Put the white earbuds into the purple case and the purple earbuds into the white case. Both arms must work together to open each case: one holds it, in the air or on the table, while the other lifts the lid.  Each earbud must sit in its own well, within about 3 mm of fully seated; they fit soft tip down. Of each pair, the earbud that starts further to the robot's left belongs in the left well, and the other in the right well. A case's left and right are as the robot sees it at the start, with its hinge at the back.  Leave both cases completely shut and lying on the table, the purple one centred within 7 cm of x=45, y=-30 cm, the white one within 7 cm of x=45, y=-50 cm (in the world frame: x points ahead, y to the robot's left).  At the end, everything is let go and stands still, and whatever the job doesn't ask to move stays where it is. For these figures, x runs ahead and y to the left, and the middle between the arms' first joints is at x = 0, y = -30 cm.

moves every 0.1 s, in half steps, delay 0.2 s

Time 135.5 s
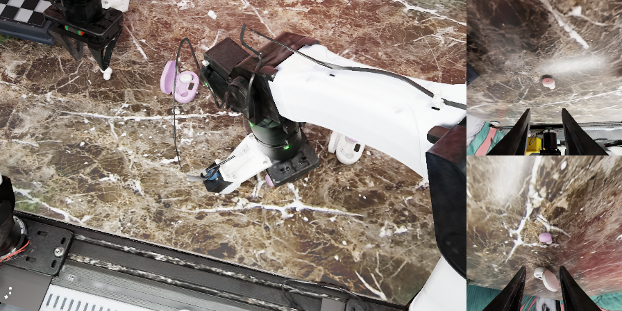C565 R520662322521598506460503591046 L441662370489597477591501460046

R504498514508498498500
R505498513508498498500
R505498513508498498500
R504496514508498498500
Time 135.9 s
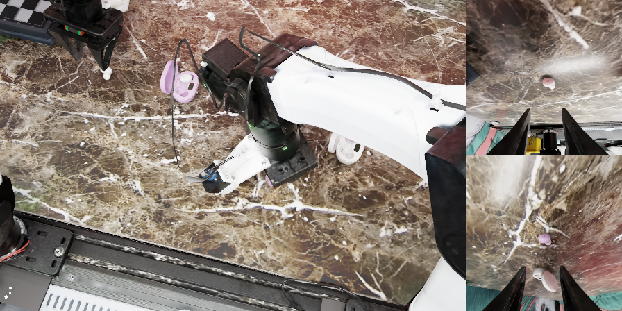C565 R520662322521598506460503591046 L441662370489597477591501460046

R504494515508498498500
R504494515508498498500
R504494515508498498500
R504494515508498498500
R504494515508498498500
R504494514508498498500
R503494510506500498500
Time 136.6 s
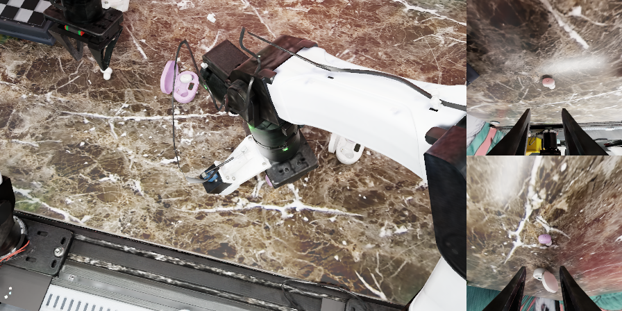C565 R520662323522597507459502591046 L441662370489597477591501460046

R502494508
R502496506
R501496504
R499496504
